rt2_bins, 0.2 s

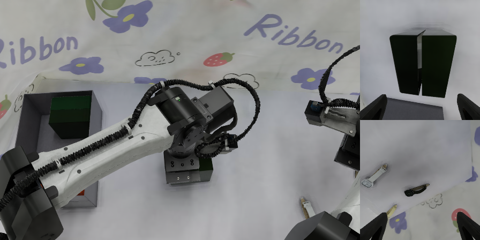R 253 -404 218, 16 -13 -98, 89 -41 20, 93. L 244 -55 139, 14 3 -99, -98 -13 -14, 93. Camera -12 -66 826, 44 2 -90, 4 -100 0

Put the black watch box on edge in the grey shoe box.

0 128 128 128 129 129 127 0 128 128 128 128 128 128 0
